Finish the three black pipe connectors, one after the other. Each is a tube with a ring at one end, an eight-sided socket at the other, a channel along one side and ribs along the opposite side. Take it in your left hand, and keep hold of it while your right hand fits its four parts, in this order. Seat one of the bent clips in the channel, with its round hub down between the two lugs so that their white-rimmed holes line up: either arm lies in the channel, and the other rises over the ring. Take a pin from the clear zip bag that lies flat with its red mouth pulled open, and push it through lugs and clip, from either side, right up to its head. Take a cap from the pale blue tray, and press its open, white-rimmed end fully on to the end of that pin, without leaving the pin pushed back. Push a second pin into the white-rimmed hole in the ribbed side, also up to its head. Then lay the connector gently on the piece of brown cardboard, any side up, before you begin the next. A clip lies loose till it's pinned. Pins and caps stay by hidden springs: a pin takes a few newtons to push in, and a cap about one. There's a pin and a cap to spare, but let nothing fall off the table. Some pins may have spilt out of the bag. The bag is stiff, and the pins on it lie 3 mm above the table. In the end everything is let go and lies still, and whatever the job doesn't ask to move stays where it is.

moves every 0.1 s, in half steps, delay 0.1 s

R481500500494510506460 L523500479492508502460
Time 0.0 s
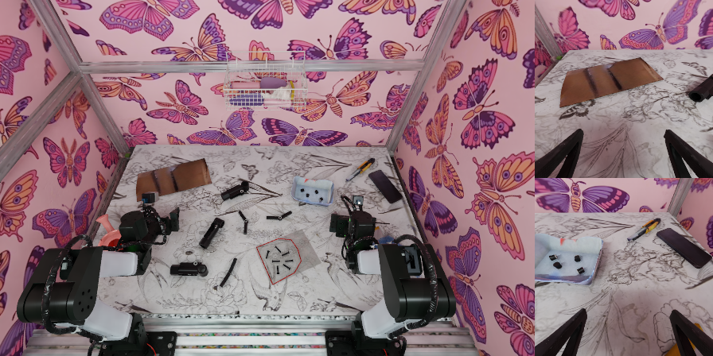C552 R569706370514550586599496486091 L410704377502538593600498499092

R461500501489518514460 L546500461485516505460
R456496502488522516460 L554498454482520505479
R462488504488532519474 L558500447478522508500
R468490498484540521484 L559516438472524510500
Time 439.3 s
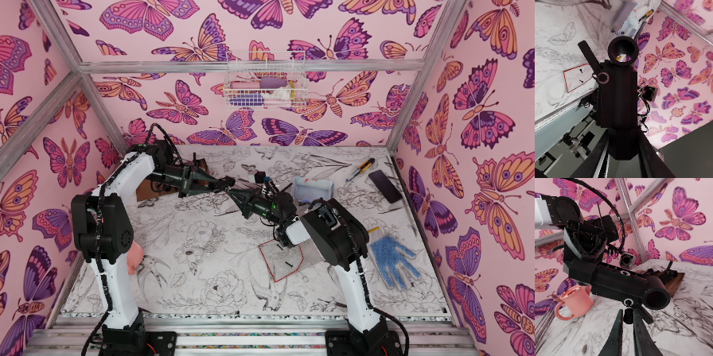C552 R468682379410492543537539584010 L462665372594532491531425558030

hold
hold
R500496500
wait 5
R500496500
R500494500
R500494500
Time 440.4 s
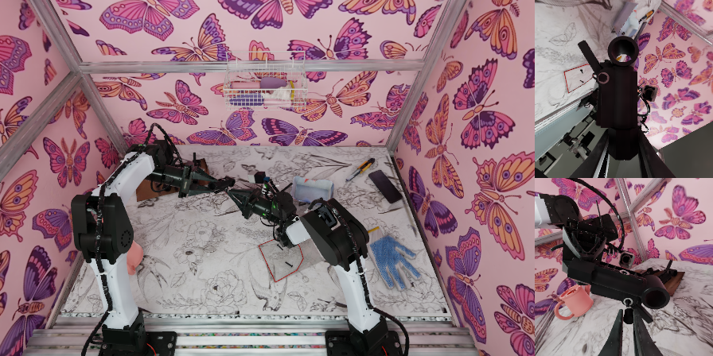C552 R468683379410492543537539584010 L462665372594532491531425558030

R500492500
R500492500
R500488500
R500486500505500503491
R501486498
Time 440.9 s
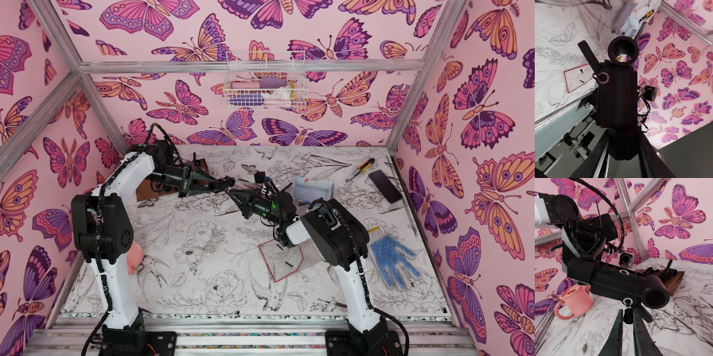C552 R468683379410493543537540584010 L462665372594532491531425558030

R500488500
R500490500503500502491
R500494500502500501491
R500494500
R500494500
R500494500
R500494500
R500494500
R500494500
R500494500
R500494500
R500494500
R500496500
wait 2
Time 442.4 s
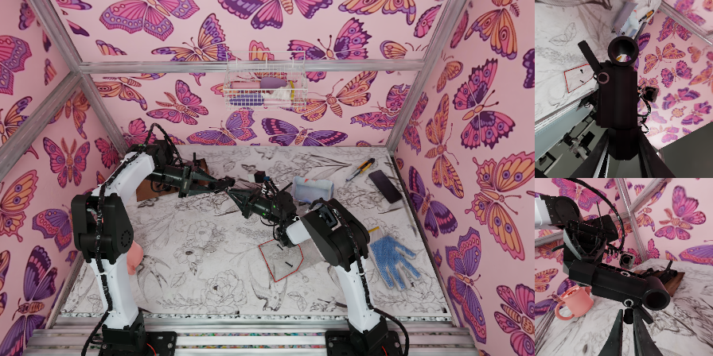C552 R468682379410492543537539584010 L462665372594532491531425558030

hold
hold
R500496500
R500496500
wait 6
L503500499
hold
L504500498
L505500496500502500490
L507500497
L508500495
L508500495
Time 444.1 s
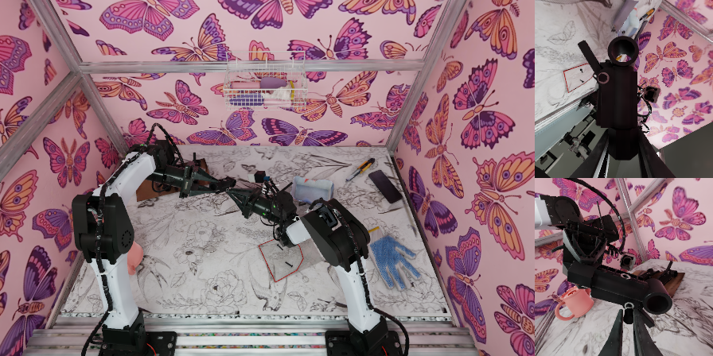C552 R468682379410492543537539584010 L462665372594532490532425558030

L504500498
L500500500
hold
hold
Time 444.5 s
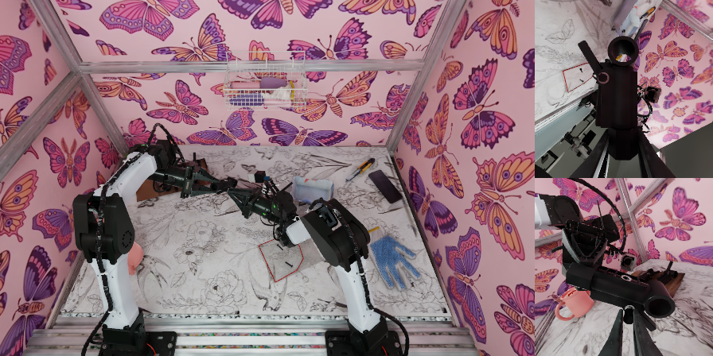C552 R468682379410492543537539584010 L463665371594532490532425558030

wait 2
R499500502499502502491 L501500498
R498500503499504502491 L502498497498502499490
R497500505499506502492 L504498493
R495500504499506502492 L508498491
R495500504 L510498492498504496490
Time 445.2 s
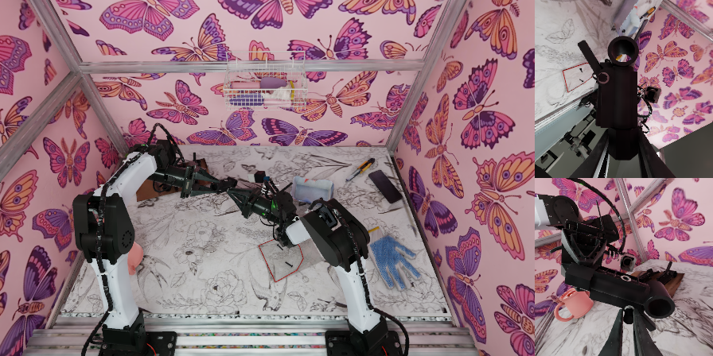C552 R468682379411492544538539584010 L463665371594532490532425558030

R496500502 L512498489
L511498490
R496500500 L511496490
R496500500 L511498490
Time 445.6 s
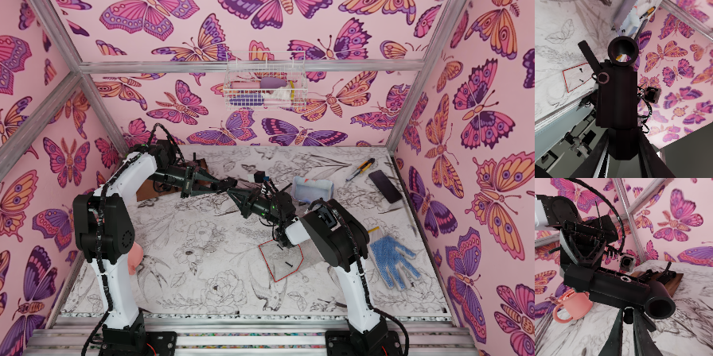C552 R468682379411492545538539583010 L463665371594532490532425558030

R496500500 L511498490
L507498493497502498490
R497500501 L502500497498500499490
L498502499
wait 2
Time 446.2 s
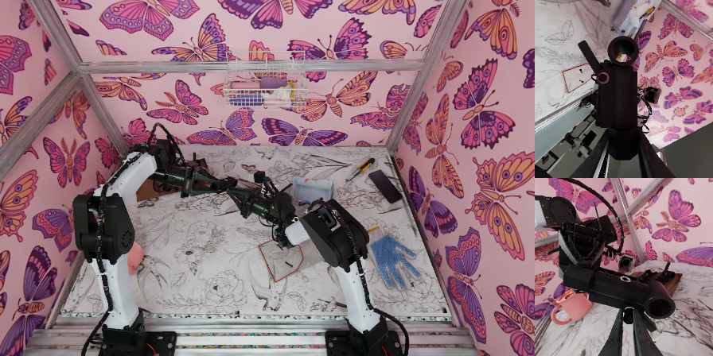C552 R468682380412492546540540583010 L463665372594532490532424557030

hold
hold
hold
hold
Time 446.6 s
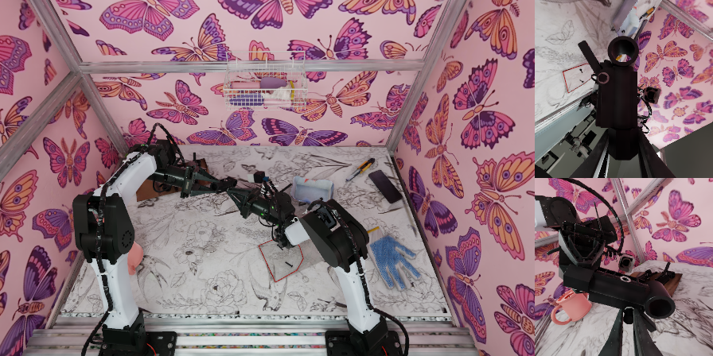C552 R467682380412491546539540583010 L463665372594532490532425557030

hold
hold
R500500500500498500514
R502500501500498500509
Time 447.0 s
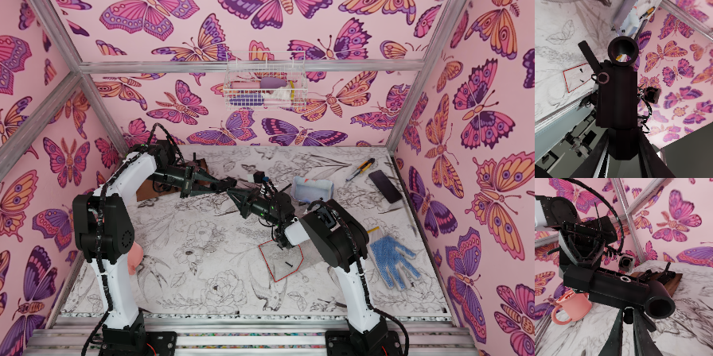C552 R467682379412491546539540583010 L463665371594532490532425557030

R502500501500498500507
R503504499
R503506499
R503506499
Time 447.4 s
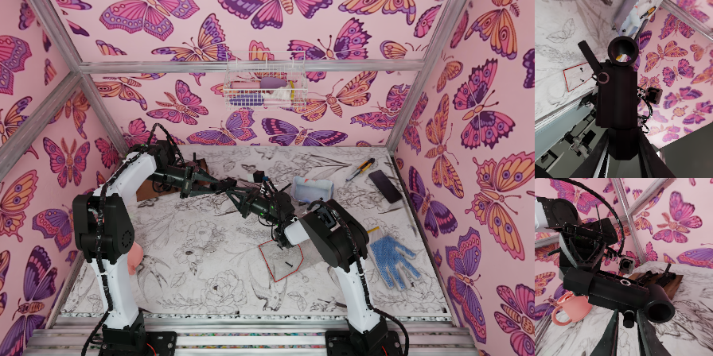C552 R467681380412491546539539583019 L463665371594532489532425558030

R503506499
R504506500
R504506500
R529506485 L488504507506496502490
R554506468498500496500 L472506513513492506490
R578510453496502495500 L459510519516488508490
R564504463 L461508516516490508490
R558510461498500484500 L471508508526494515490
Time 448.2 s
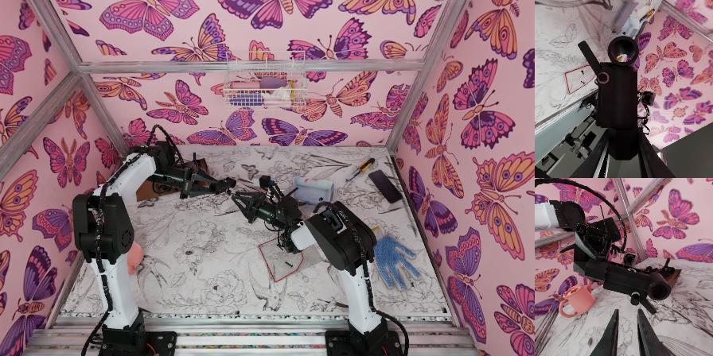C552 R473681374411493546539540583019 L462667372594532491531424557030

R558528454494498472500 L488510497538498522490
R554540454490498467500 L493510493538500522490
R555552452487498458500 L500512493548502526490
R556572450482500450500 L502516497553504529490
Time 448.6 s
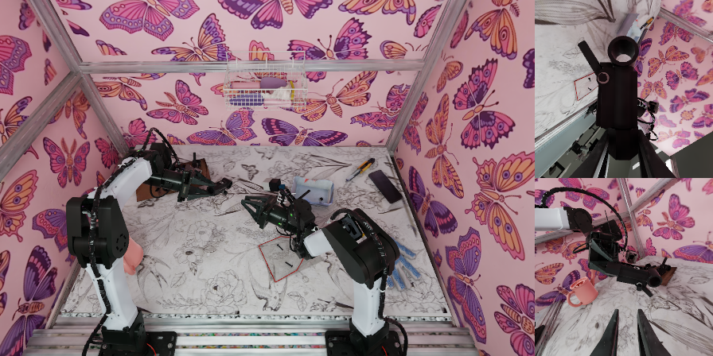C552 R481678368411498545541536584019 L460670371593538495535421550030

R563592438476500442500 L503524495558504532490
R567598433473498438500 L503524499563504536490
R570606431471498434500 L502524504566504535490
R574614426469498433500 L500524507568502534490
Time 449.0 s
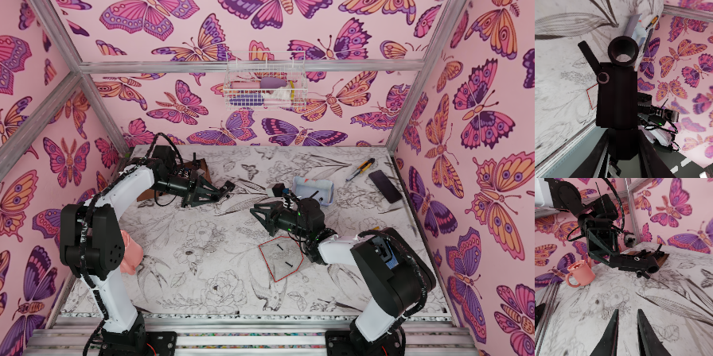C552 R489679360412517545548528583019 L463675367588548499546418533030

R577620421466498431500 L500524512568502534490
R580624420467500429500 L499524513568502534490
R585622419465502428500 L498520518571502534490
R587618416467502429500 L497518519571500534490
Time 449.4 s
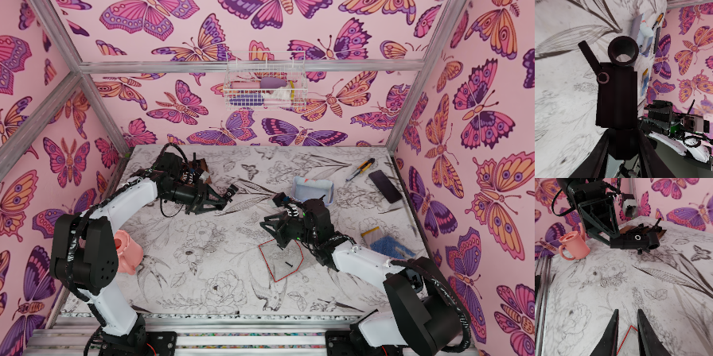C552 R497684351419541542553520582019 L466682363581559507558419511030

R590612415467502429500 L498516522574500533490
R588606411469500430500 L498512525574500533490
R588600411469498430500 L498508529575500531490
R585588416471498434500 L496504533572498529490
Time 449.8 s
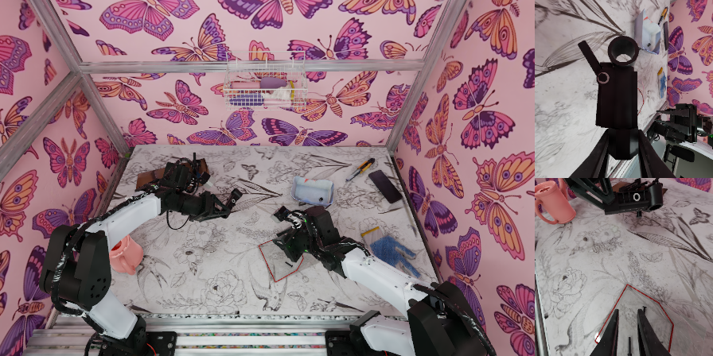C552 R507693341435565538558511580019 L468689360573566517568428488030

R571572434475500446500 L491494537561496523490
R561564446481500452500 L486484541549492517490
R554560456484500459500 L484476544538490510490
R548556462484500461500 L484474540532490506490
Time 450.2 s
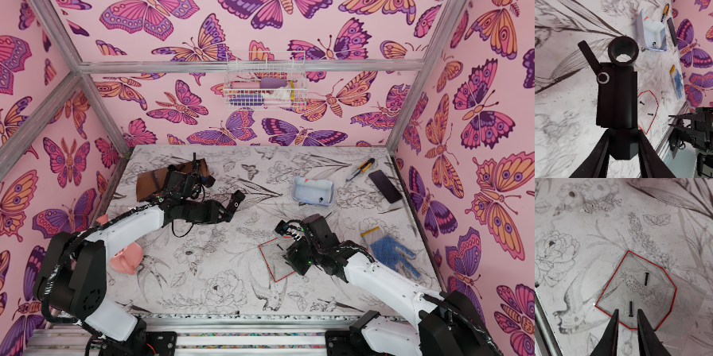C552 R514700333451581532559504580019 L468693360568569526573437474030

R542548468486500470500 L485476531527492506490
R531546477487500475500 L487478527524492503490
R524544485489500481500 L485478526524492503490
R519546489489500484500 L485478526522492502490
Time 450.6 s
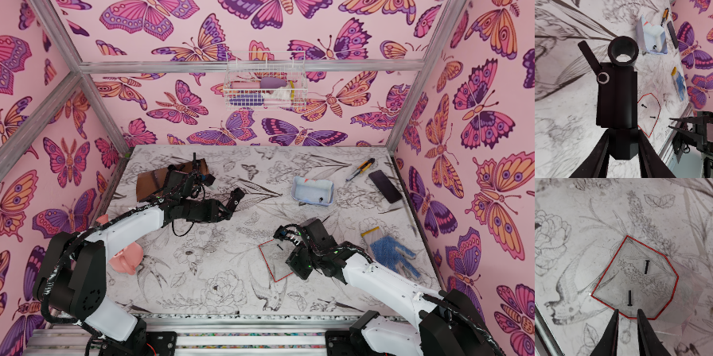C552 R517703331458586531560500580019 L468693361567568529574439473030

R515542491490500486500 L487476525521492504490
R510540495492500490500 L485476526521492504490
R509540497492500490500 L485476526521492504490
R512534493492500490500 L485476526521492504490
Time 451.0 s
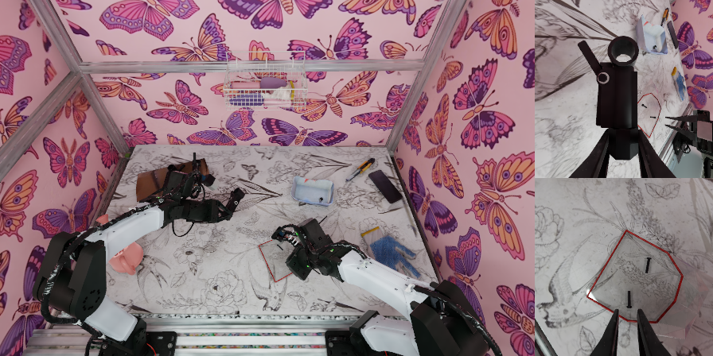C552 R517705332461587529560500580019 L468693361567568529574439473030

R514532490492500490500 L485476526521492504490
R516526486494500491500 L485476526521492504490
R516526486494500491500 L489478524519494503490
R517528485492500490500 L493486519515496503490
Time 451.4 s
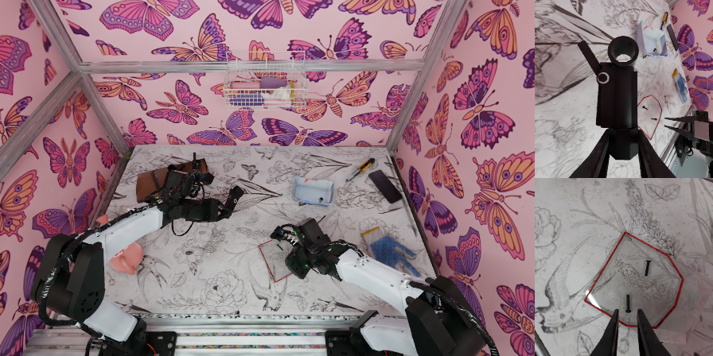C552 R516706333460587530560500580019 L468691363566568533575441471030

R518528483492500490500 L495496511509496501490
R518528483490500489500 L496502507
R519530481489500491500 L497502505
R519530481489500491500 L497498505
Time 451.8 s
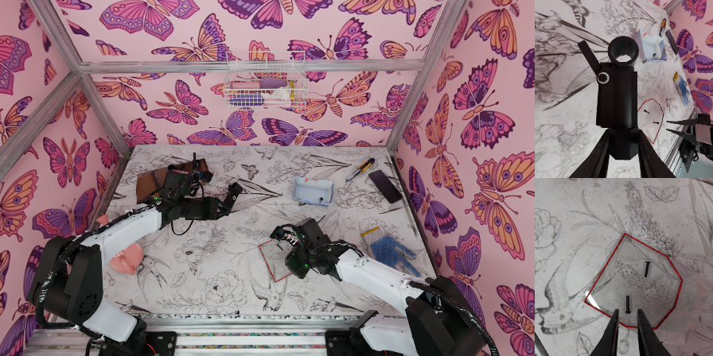C552 R516706333460587530560499580019 L467691364565567536576443469030

R519530481489500491500 L497498505
R519528481489500491500
R519530481489500491500
R518528483489500491500
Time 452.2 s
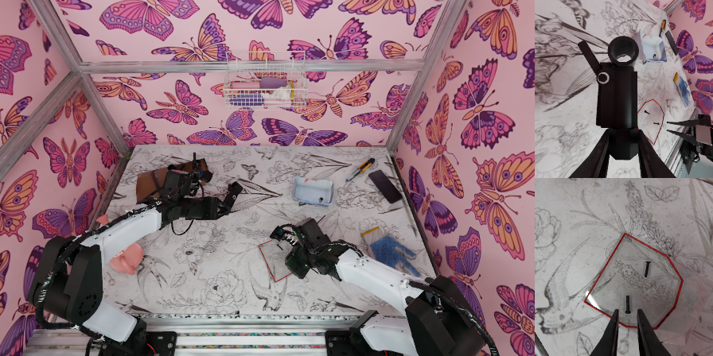C552 R516706333461587530560499580019 L467691364565566537576443469030

R518528483489500491500
R518526483491500492500
R518524483491500492500
R518524483491500492500
R518524483491500492500
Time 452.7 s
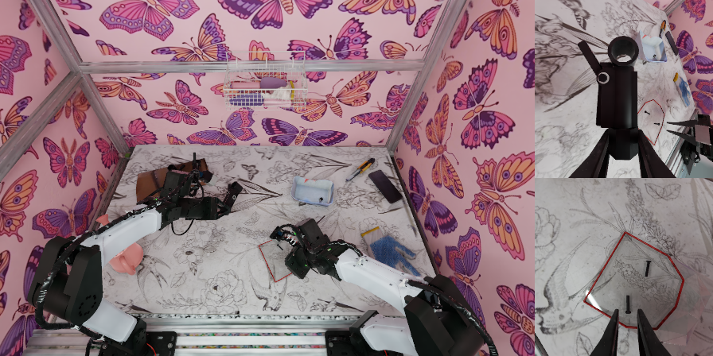C552 R516707333461587530560499580019 L467691364565566537576443469030

R518524483491500492500
R518524483491500492500
R517530485489500491500
R514532490489498491500
R509528497491498492500
R506522502493498493500
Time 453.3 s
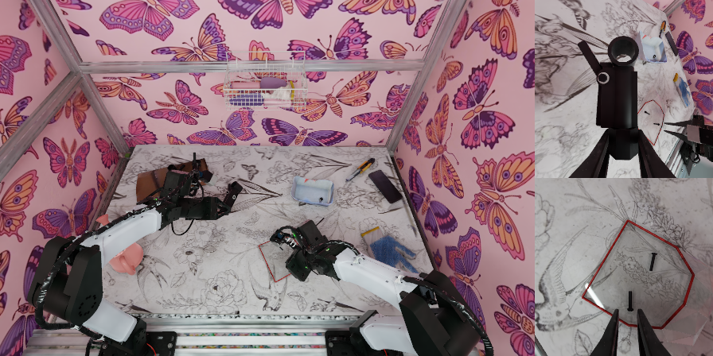C552 R517709331463589526559500581019 L467691364565566537576443469030

R502518504494498494500
R500510507
R499500509
R495492511
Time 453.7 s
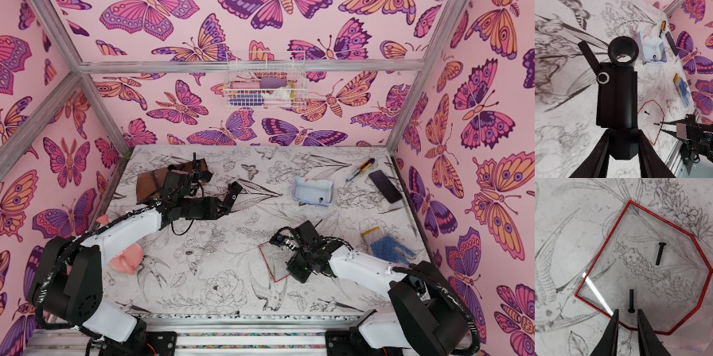C552 R519714330467592522558502581019 L467691364565566537576443469030

R495490511
R495490511
R495490511
R495490511
R495490511
R495490511
R494490510
R495492508
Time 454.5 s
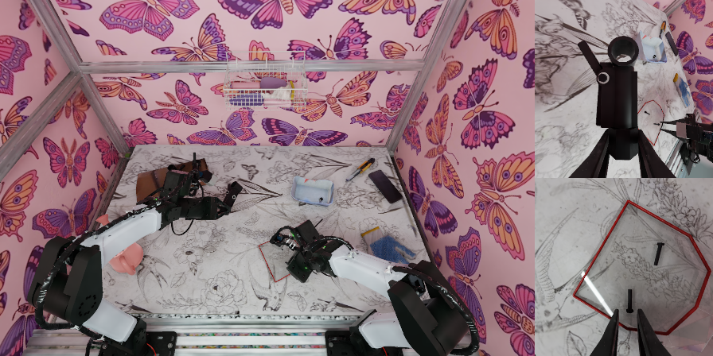C552 R519714331467592522558501581019 L467691365565566537576443469030

R498496503
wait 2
R499504502498500499500
R499510502
R499516502495502497500
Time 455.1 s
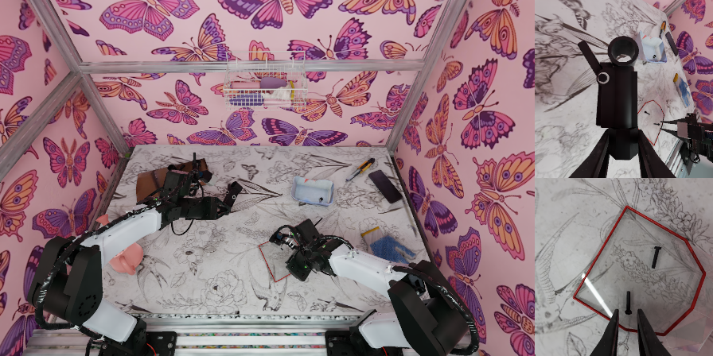C552 R518714331467592522558501581019 L467691365565566537576443469030

R498516503
R497508505
R496500507
R496496507
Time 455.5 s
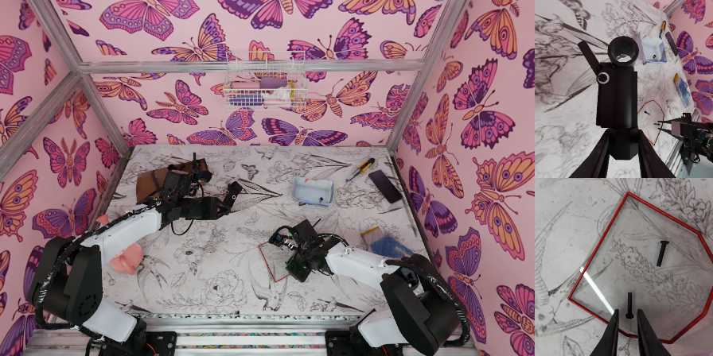C552 R519716331469593519558502581019 L467691365565566537576443469030

R497496505
R497498505
R497498505
R498498503
R498498503
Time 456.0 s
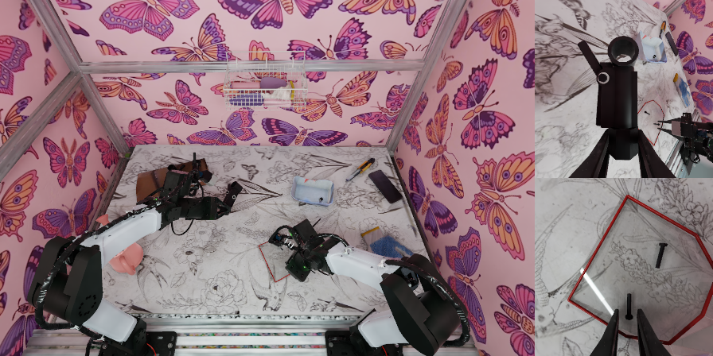C552 R518716331469593520558502581019 L467691365565566537576443469030

R498498503
R498498503
hold
hold
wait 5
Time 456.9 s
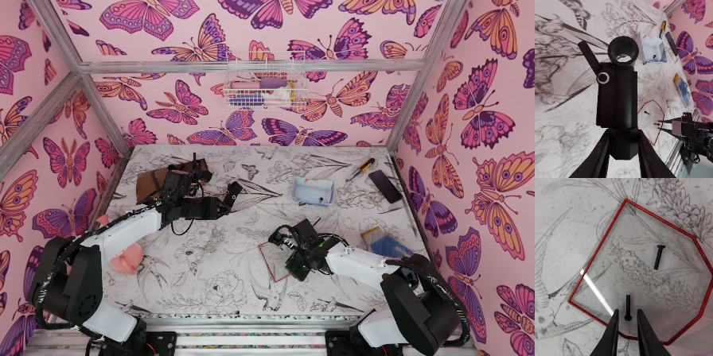C552 R518716332468593521559502581019 L467691365565566537576443469030

R503504499
R503508499497500498500
R501508498
R501506498
R502502497
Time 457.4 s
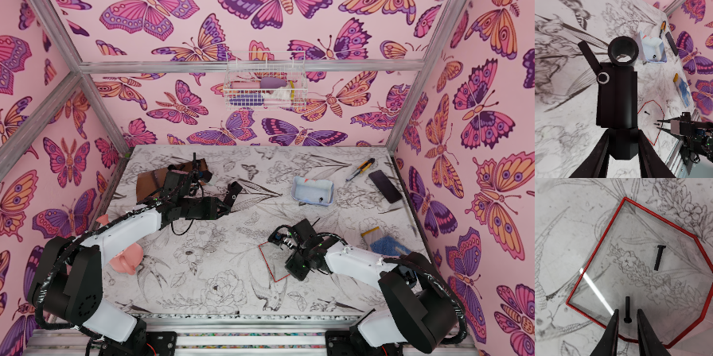C552 R518716332469593520559502581019 L467691365565566537576443469030

R502504497
R502502497
R502502497
R502504497
R502502497
R502502497
R502502497
R502502497
R503502495
R502502497
R502502497498498499482
R502502497498498499482
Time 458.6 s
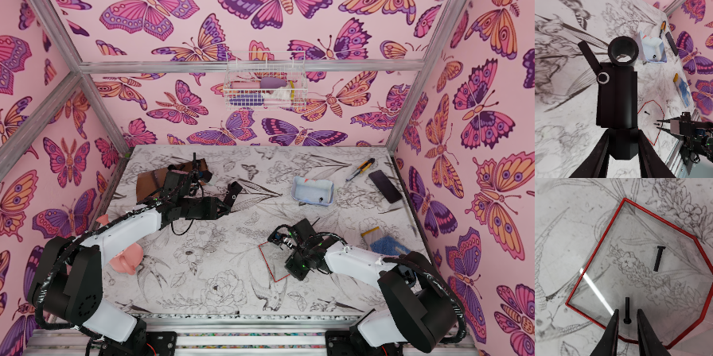C552 R518716332469593520559502581013 L467691365565566537576443469030

R502502497498498499494
R503502495498500499495
R503502495498500499495
R503502495
R503502495
R503502495
R503502495
R503502495
R503502495
R503502495
R503502495
R502502497
R502502497
R502502497
R503502495
R503502495
R498496503
R495490511
R495490511
R494494513
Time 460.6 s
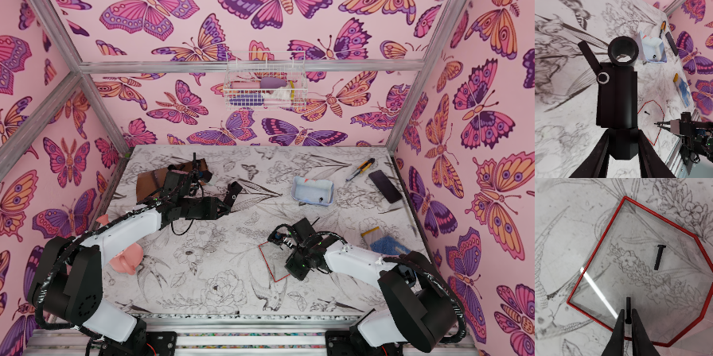C552 R518716332470593519559503581007 L467691365565566537576443469030

R497468505 L509508494510504506490
R497440501 L515514488523506512490
R496428502 L518516487527508513490
R484416514497502512495 L524512489537510517490
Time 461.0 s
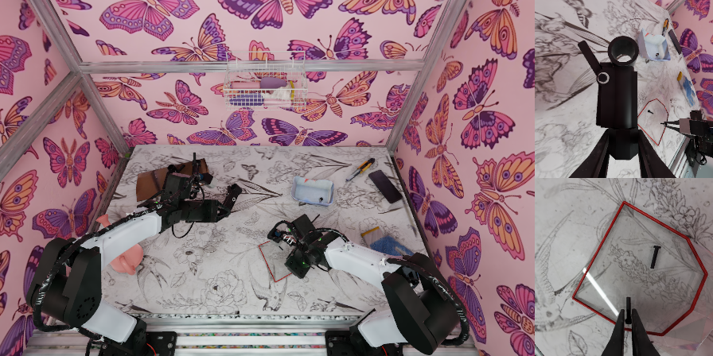C552 R518711333470594519559503580007 L467693363563567539578446467030

R478424519484504518495 L525506497546510518490
R479444515482504517495 L522500502541508514490
R465458521473504523495 L524500503544508516490
R455470519466504528495 L525500506550508518490
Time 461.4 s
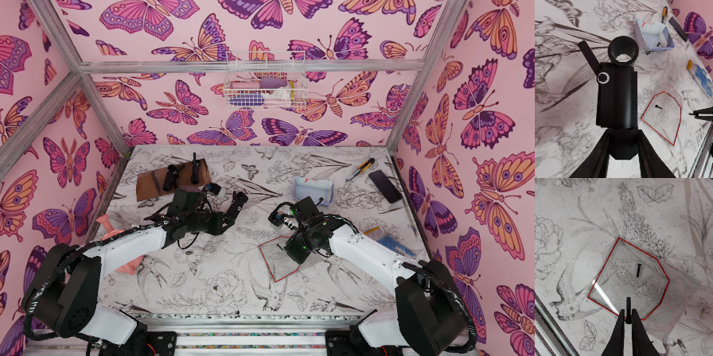C552 R516699338464592518561509578007 L470698359560567545579459455030

R443466533460506536495 L530506498555510521490
R438458541461508542495 L531508496557510522490
R435454539462506544495 L531502503560508522490
R433456533463506543495 L528496508559508519490
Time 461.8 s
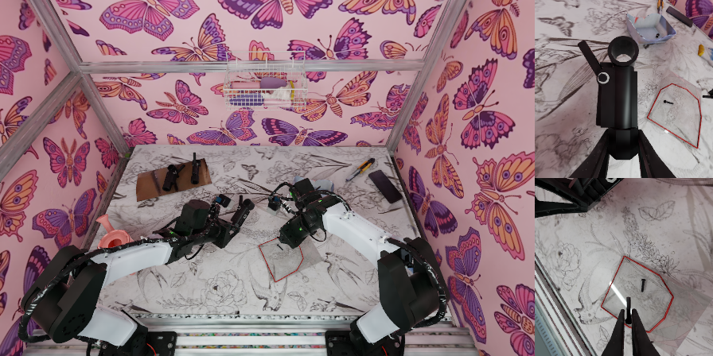C552 R510695344453588505563530572007 L473703356556563553579479442030

R448466519470504535495 L522488514549504512490
R453476515478502526495 L513486520535500508490
R458484513485502519495 L508488522522498502490
R458488521488502516495 L506494516513498501490
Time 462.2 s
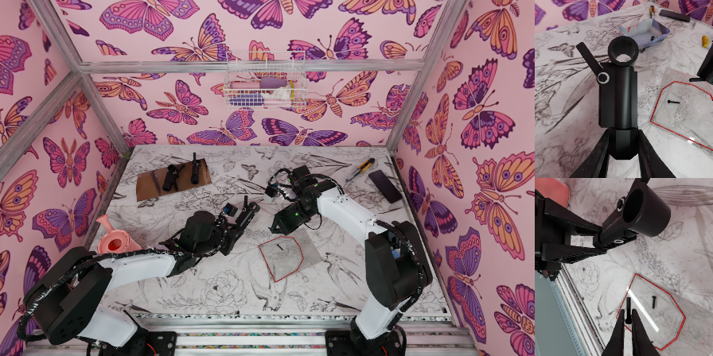C552 R503691349441581496560547565007 L475703356555555563577496437030

R465490518491502513495 L507502512507498500490
R468492517495500511495 L506506506
R470492514497500508495 L507508504
R469494516500498507495 L507508504
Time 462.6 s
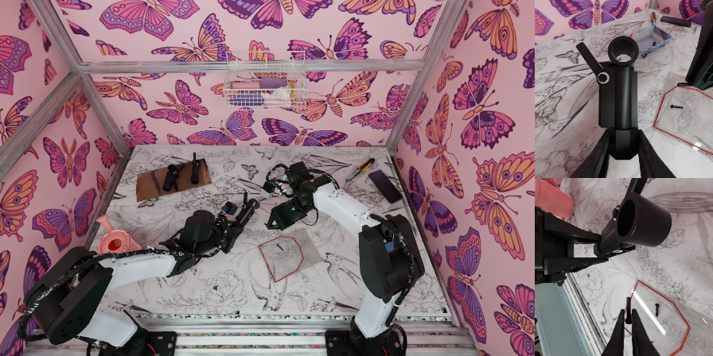C552 R501690352439579495560551562007 L475701358554553565578498437030

R467496514500498507495 L508508503
R469498516501498506495 L508510503
R469498516503498507495 L508510503
R474496514503498507495 L508510503
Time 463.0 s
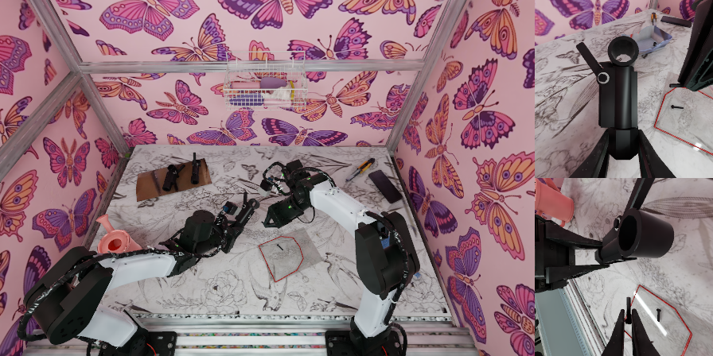C552 R498690353439579494560551561007 L475701358554553566578498437030

R478496512503498507495 L506510502
R481496511503498507495 L506510502
R481496511503498507495 L506508502
R482496510503498507495 L505504503
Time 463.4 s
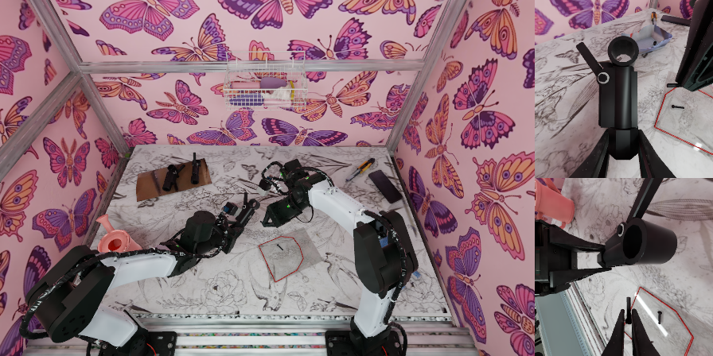C552 R497690354439579494560552561007 L475702358554553565578498437030

R482496510503498507495 L505504503
R482496510503498507495 L506504502
R482496510503498507495 L506504502
R482496510504498505495 L506504502
R483496508504498505495 L505504503
R488496504502498504495 L503504502
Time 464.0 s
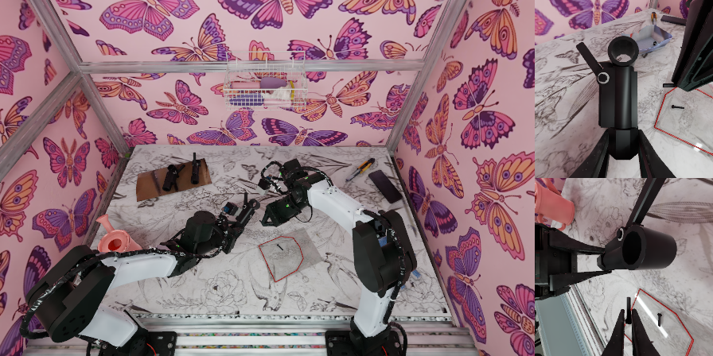C552 R497690355438578495560552561007 L475702358554553566578499437030

R491496503 L503504502
R493498503 L503504502
R493498503 L503504502
R493498503 L503504502
R493498503 L503504502
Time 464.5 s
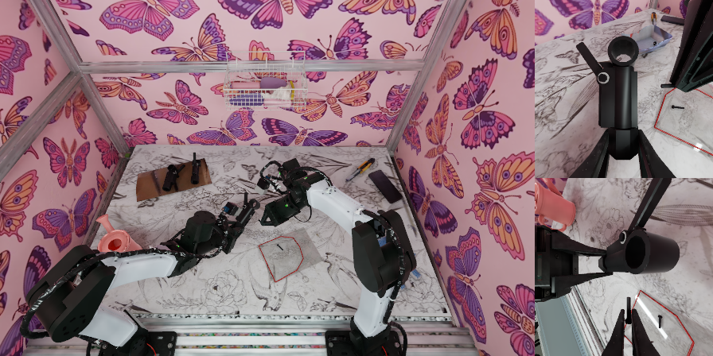C552 R496690355438578495560551562007 L476702358554553566578499437030

R493498503 L503502502
R493498503
R493498503
R494498501
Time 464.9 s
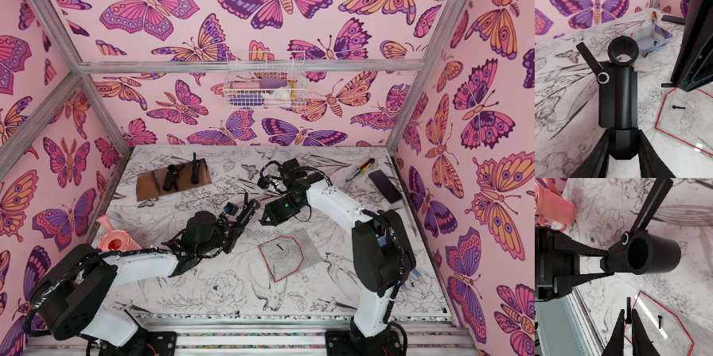C552 R496690355438578495560551562007 L476703358554553566578499437030

R496498500
R497498498
R497498498
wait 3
R494502501501498503495 L504498498500502500490
R489504502 L508498495
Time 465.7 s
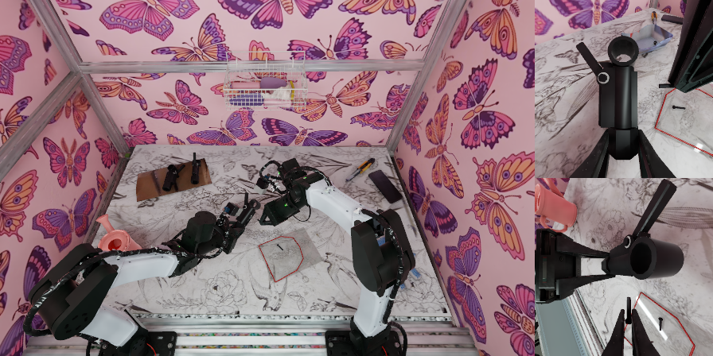C552 R495690355437578495559552562007 L476703358554553566578499437030

R491506503 L508498495
R488508504502496501495 L508498495500504500490
R487506506 L506498494
R488504507 L505498496
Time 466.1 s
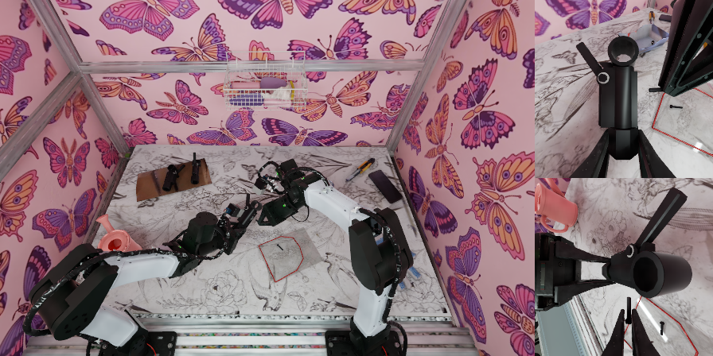C552 R494691355437577494558552563007 L477703357555553565577499436030

R492502505 L505498496
R498500503
hold
hold
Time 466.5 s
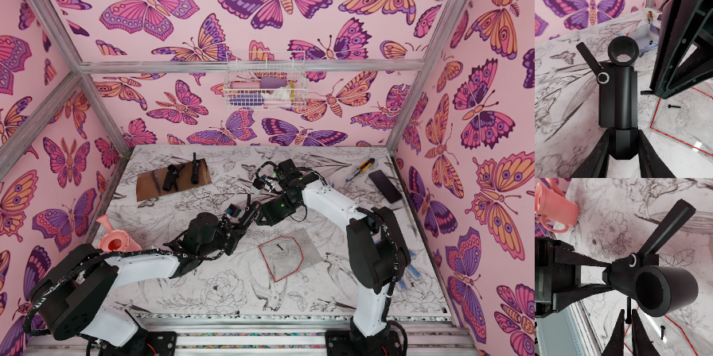C552 R493692356436577494557552563007 L477703357555553565576499436030

R498500506
R497502508503500502495
R498502506
R500504504
R500504500
R501506498
